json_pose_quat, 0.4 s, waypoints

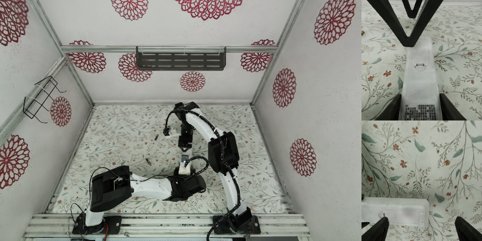R 366 -84 103, -7 7 -100, 99 -9 -7, 90. L 244 -89 65, 86 -12 -50, -11 -99 5, 49. Camera -127 -62 887, 64 0 -77, 0 -100 0
{"right": {"position": [0.366, -0.084, 0.103], "rotation": [0.048, -0.739, -0.672, 0.003], "gripper": 0.090}, "left": {"position": [0.244, -0.089, 0.065], "rotation": [0.051, 0.865, -0.037, 0.497], "gripper": 0.049}}

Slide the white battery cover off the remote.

{"right": {"position": [0.346, -0.092, 0.090], "rotation": [0.065, -0.736, -0.672, 0.059], "gripper": 0.091}, "left": {"position": [0.246, -0.080, 0.062], "rotation": [0.017, 0.863, -0.041, 0.504], "gripper": 0.006}}
